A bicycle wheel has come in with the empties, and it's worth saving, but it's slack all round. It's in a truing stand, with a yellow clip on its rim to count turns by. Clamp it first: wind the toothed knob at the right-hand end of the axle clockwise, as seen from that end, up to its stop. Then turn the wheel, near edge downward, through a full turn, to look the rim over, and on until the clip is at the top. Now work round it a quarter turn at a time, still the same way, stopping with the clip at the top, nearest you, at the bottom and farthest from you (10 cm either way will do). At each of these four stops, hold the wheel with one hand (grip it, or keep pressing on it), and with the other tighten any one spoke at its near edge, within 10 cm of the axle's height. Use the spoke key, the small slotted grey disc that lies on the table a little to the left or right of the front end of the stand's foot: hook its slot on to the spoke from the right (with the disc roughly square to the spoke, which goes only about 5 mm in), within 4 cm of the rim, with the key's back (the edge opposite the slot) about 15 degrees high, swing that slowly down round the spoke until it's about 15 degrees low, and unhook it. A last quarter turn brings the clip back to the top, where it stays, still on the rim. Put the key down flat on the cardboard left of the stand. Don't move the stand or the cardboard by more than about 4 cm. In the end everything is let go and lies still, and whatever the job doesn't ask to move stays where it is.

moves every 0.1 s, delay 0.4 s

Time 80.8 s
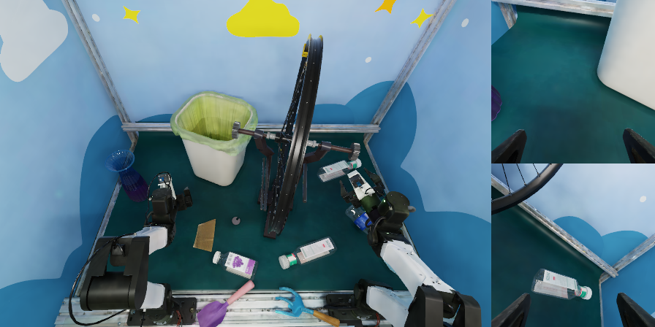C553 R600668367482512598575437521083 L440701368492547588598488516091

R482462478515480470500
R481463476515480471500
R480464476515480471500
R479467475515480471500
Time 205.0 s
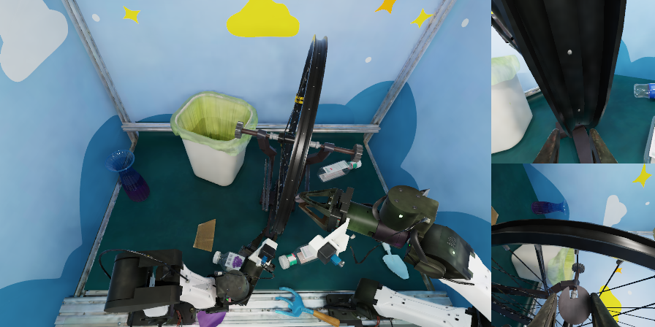C553 R537619315414520547483402511032 L526671317549491587586521454027

L495483500501500490500
L495483501501500490500
L495485501501499491500
L495485502500499492500
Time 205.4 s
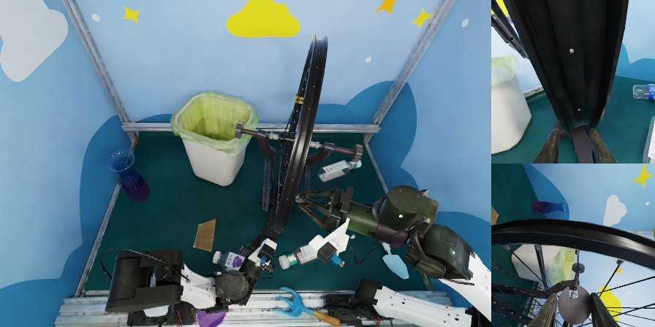C553 R537619315414520547483402511032 L526670317549490586586520453027

L496487502500498493500
L496487503500498493500
L496487503500498494500
L496491500500498494500
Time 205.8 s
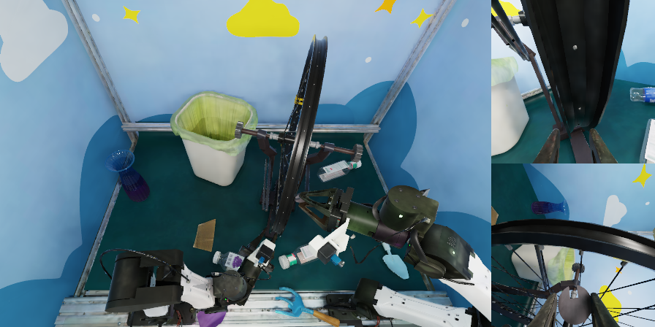C553 R537619315414520547483402511032 L526670316551489585585518451027

L495494497500498495500
L495501492499499497500
L496509488499500500500
L496515487498500504500
L497521488498499507500
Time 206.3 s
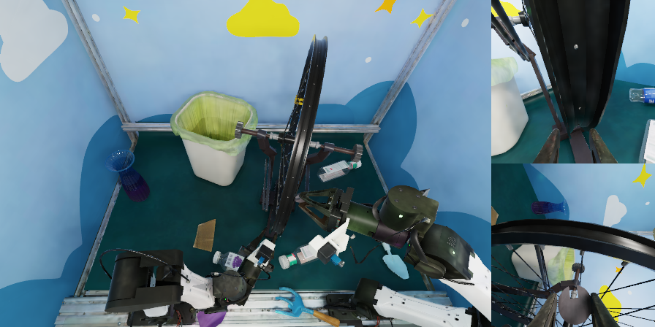C553 R537619315414520547483402511032 L526669316551488585585518451027

L500522491498500509500
L501521494499500510500
L501520496499500510500
L502520496500500510500
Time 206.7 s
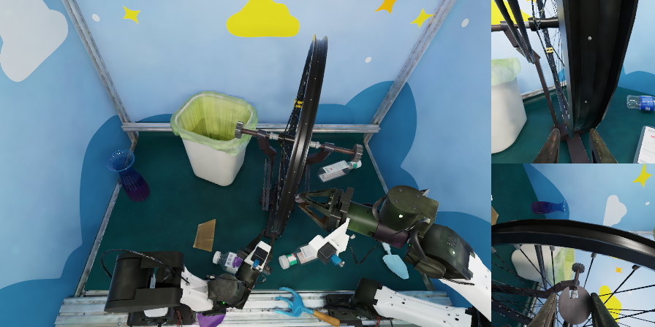C553 R537619315414520547483402511032 L524667314550485585586511451027

L503520495500500510500
L503519495500500510500
L502516496500500509500
L501511498500500507500
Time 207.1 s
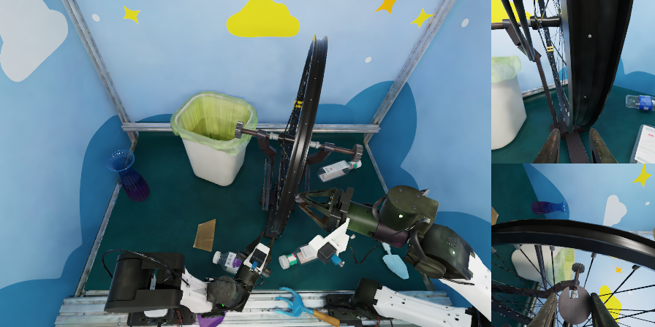C553 R537619315414520547483402511032 L524668313550485586587510451027

L501509499500500506500
L502507499500500505500
L501504500500500503500
L501502500
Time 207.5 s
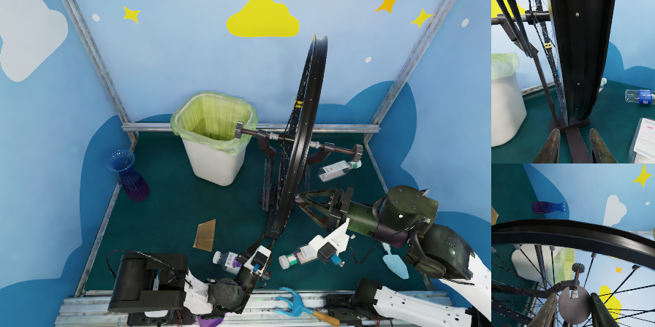C553 R537619315414520547483402511032 L524671312550488586586513451027

hold
hold
hold
L500493495500498498521
